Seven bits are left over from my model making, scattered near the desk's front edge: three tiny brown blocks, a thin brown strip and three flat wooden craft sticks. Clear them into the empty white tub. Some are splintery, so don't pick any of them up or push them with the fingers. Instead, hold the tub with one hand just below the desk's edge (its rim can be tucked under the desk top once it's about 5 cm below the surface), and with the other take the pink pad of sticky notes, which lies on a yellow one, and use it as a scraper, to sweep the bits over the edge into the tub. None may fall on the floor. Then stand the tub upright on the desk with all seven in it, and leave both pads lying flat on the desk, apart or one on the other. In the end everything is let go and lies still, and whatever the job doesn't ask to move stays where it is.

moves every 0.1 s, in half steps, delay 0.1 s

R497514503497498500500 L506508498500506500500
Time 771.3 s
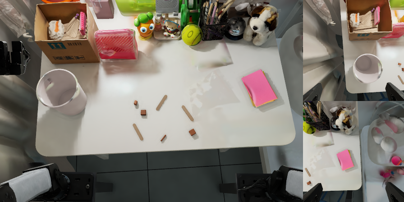C572 R585637325497589546600502503094 L409638321500589546600500499095

R493528504493494501500 L510516494503510500500
R486554509486490499500 L522530489506520500490
R479572512482484497500 L534530487513530500490
R479572515483482496500 L536522493516532500494
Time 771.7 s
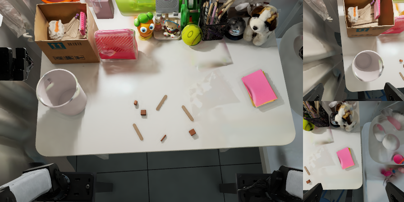C572 R584643325496591541600503504094 L411643319502590543600500495088

R480576517483482496500 L540522498518534500492
R480574520485482494500 L540524501520536499492
R477580519482480494500 L543532498519538497495
R475584521481478493500 L543528498519540497491
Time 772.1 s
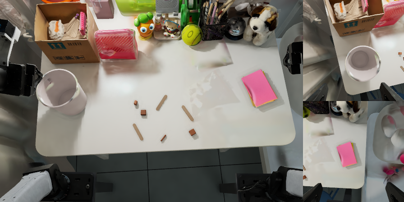C572 R581656326494595530599503512094 L416650315509589545598500481078

R477584519481478493500 L544528500520542496492
R477584516482478491500 L545528501520542496500
R477584516482478491500 L546530498520542496492
R479586515481478490500 L547528497520542496492
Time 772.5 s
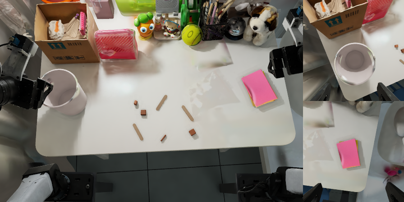C572 R577670328494598518598503521094 L421658312518587546593500464068

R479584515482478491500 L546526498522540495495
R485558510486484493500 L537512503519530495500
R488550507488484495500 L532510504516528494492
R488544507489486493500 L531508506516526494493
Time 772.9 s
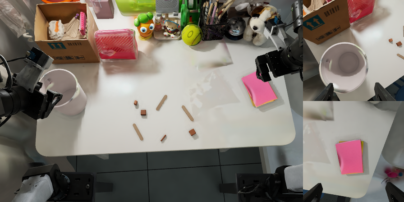C572 R574682330496600509596502528094 L426664310527584546587500450060

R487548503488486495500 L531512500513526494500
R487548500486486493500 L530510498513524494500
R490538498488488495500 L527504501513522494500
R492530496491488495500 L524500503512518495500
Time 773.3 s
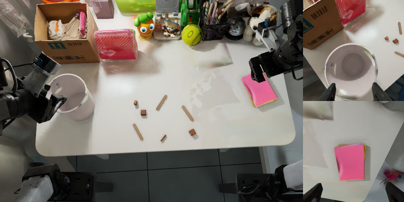C572 R572689332498600504594501533094 L429667309532583546582500442055

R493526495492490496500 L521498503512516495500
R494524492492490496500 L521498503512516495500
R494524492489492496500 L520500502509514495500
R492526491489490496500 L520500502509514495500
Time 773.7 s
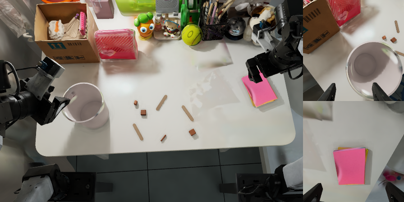C572 R572692333499600503594500535094 L430669309535582546578501438055

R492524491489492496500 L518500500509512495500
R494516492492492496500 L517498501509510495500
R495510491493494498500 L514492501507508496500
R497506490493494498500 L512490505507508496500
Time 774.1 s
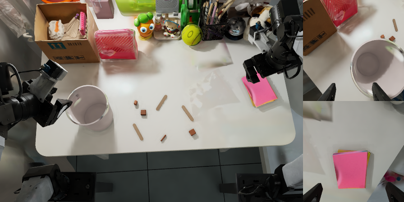C572 R571694334500600501593500537094 L431670308536581545577501436055

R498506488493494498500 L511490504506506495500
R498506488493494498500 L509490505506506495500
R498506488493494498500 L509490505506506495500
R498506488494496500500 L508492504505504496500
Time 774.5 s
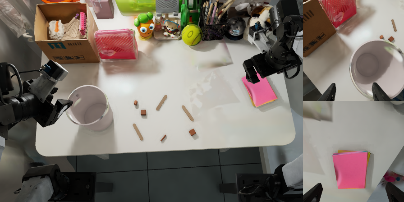C572 R571695334500600501593500537094 L432670308538581545576502435055

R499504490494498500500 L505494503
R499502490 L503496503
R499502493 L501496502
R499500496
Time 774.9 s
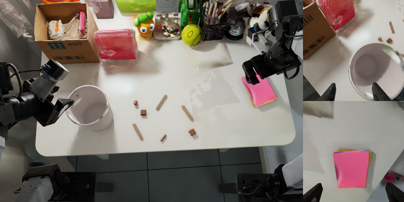C572 R571695333500600499592500539094 L433669309540579546575501433055

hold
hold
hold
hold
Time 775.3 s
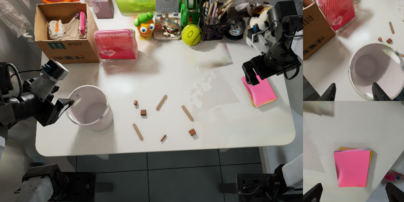C572 R571695332501600498592500539094 L433669309540579546575501433055

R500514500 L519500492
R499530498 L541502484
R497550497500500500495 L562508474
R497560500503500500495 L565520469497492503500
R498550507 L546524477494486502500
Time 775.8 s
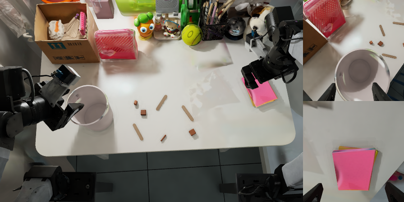C572 R571700330501600495592501539092 L442668305544578545569503428055

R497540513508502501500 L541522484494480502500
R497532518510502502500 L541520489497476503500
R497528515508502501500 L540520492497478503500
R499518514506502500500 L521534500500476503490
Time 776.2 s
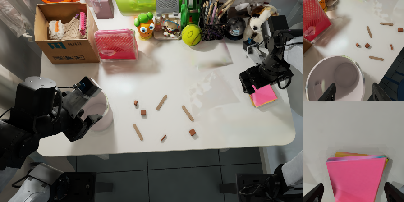C572 R570707329501600495592501539090 L454670299545579542566501425055

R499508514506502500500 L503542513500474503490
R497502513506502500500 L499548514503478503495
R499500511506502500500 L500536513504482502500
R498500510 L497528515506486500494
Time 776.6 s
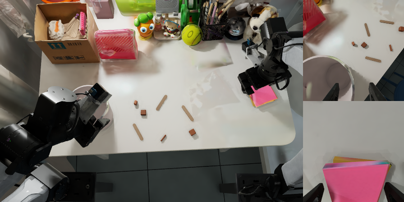C572 R570709330501600496592501539090 L457676297542580542570500429046

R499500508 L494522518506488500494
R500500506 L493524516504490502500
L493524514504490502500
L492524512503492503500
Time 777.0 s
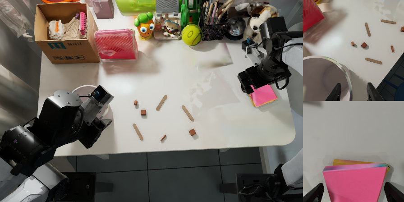C572 R570709331501600498592500539090 L458679297542579543571500430040

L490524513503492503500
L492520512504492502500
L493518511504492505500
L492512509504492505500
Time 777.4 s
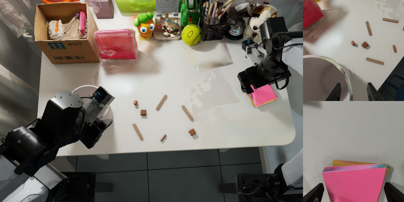C572 R570709331501600498592500539090 L458682297542579544572500430040

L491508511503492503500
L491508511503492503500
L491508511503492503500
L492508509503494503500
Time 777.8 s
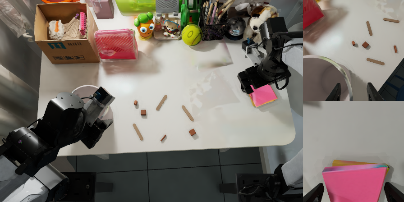C572 R570709331501600498592500539090 L458682298542579544572501431040

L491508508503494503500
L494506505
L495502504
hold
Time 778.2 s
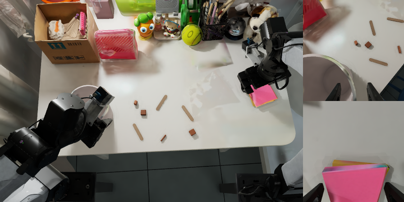C572 R570709331501600498592500539090 L457683299540579546574502432040

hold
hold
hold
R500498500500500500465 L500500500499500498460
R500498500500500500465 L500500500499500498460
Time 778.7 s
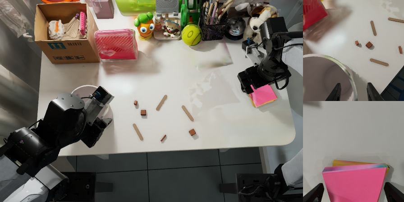C572 R570709331501600498592500539082 L457683299539579547574503433029

R500498500500500500481 L500500500500500500482
R498498501501500502486
R498498501501500502486
R498498501501500502486
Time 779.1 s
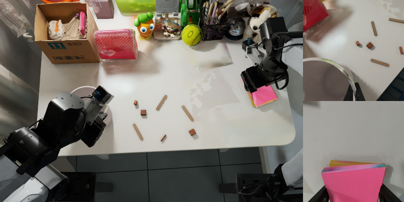C572 R570709331502600498592499539070 L457683299539579547574503433005

R498490501 L500490497
R498482501 L500478497
R498460501 L508456494
R498440501 L517432489500502500496
R493426504501504502490 L540434477502506499496
R488422502501506502490 L557454462500508500496
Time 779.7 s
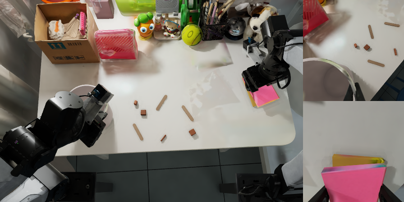C572 R570705330502600497592500539070 L459676298541578547573502432005

R488438495501508502490 L550482460497506503496
R481448487498510501490 L549490462497500505496
R479452484498514501490 L554486468501498502496
R474450488498518501490 L566482463503500500496
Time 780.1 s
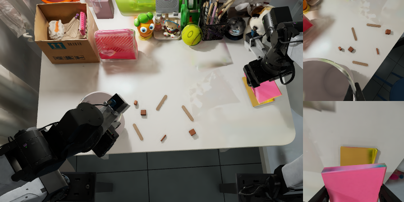C572 R569697330501600498593499536070 L469674290544580541566502425005

R481458493501516502490 L549482480506496498496
R481458493501516502490 L551480483506494495496
R479458491501518502490 L560474481508496494496
R475452492503520500490 L578472471506500492496
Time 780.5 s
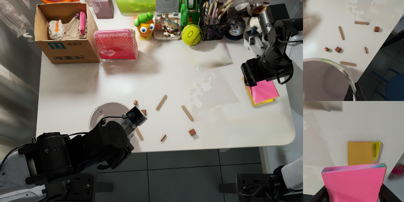C572 R566692328501600497596500529070 L477676283543582538563503423005

R479458497504516502490 L563474481508498491496
R481458495504516502490 L561476483508498491496
R481456493503518500490 L567476477508500491496
R475452492503520500490 L582476467506504492496
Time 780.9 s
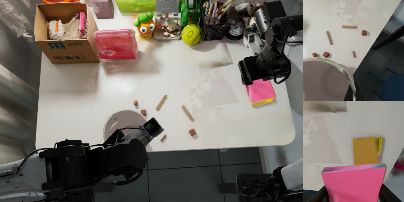C572 R563687326501600497598499522070 L487676277544582536560503420005

R479458494503516500490 L566476476506502492496
R484460493503516500490 L564474477506500492496
R485460492501518502490 L569476473506502492496
R481456493503518500490 L583478462506506492496
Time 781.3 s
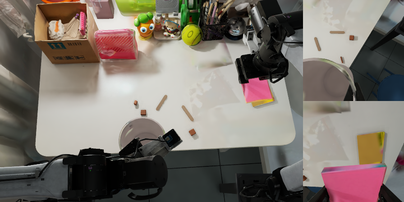C572 R559683325501600497599499515070 L497675272546582535557503418005

R483462496504514502490 L565480472505504493496
R488468495503512500490 L563480473505502493496
R493474495503510500490 L569478471505504493496
R492474499503508500490 L583480462505506493496
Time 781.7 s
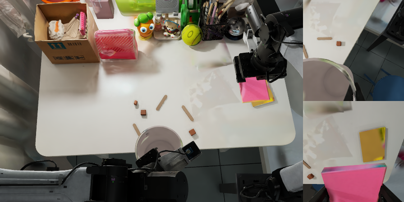C572 R557679324501600496600499509070 L507675266548582533553502416004

R493476501504506502490 L565484469505506493496
R495478504504504502490 L564488470506504495496
R495482504 L567494467506504495496
R497484505 L580498459506506495496
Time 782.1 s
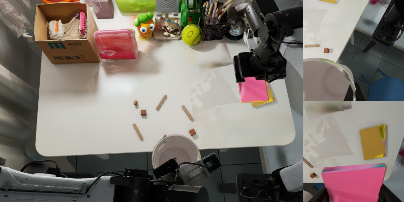C572 R556678323501600496600499507070 L517675259550581530550502413004

R497484505 L574520461506504495496
R497484505 L565536466506502495496
R497486505 L558542472506500495496
R497492503 L546552483506498495496
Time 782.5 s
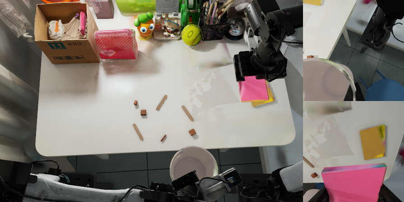C572 R556677323501600497600499506070 L527682253550582529546503411004

L538556489506498492496
L530566496506498492496
L519552497508498494496
L513560500507498496496
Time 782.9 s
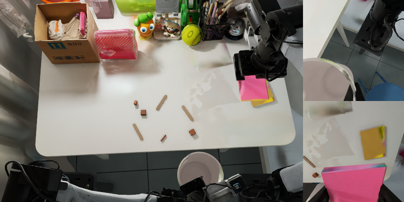C572 R556676324501600498600500506070 L531692251550582529546503411004

L511562501508498494496
L510578502509498495496
L507566502509498498496
L508564501507498496496
